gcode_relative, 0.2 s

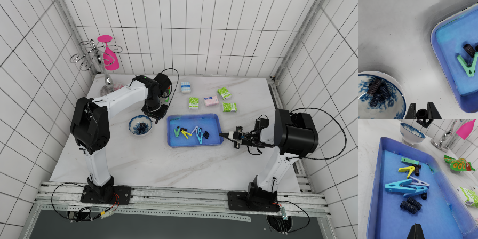R 285 -193 52, 26 95 -18, 88 -15 46, 0. L 332 114 112, 13 -4 -99, -34 -94 -1, 13. Camera -176 -15 833, 57 3 -82, 5 -100 -1

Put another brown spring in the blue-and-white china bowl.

T2 G91 G1 X-2.1 Y27.8 Z-1.5 A0.3 B0.2 C1.7 S10.1
